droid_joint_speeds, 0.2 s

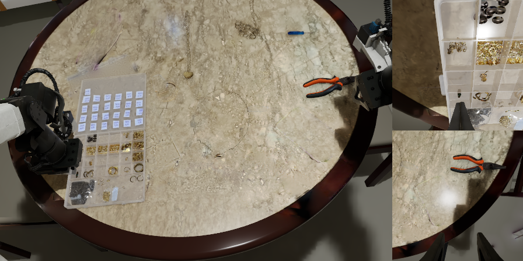R joints 0 102 88 -53 -8 -18, 420 -287 168, 39 14 -91, 34 -94 0, 40. L joints 8 104 64 -49 1 2, 308 353 34, 1 -1 -100, 11 -99 1, 0. Camera 10 -17 727, 50 10 -86, 5 -99 -9

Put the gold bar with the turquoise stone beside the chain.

[0.00, 0.00, 0.00, 0.00, 0.00, 0.00, 0.57, 0.00, 0.00, -0.03, 0.04, 0.00, 0.00, 1.00]
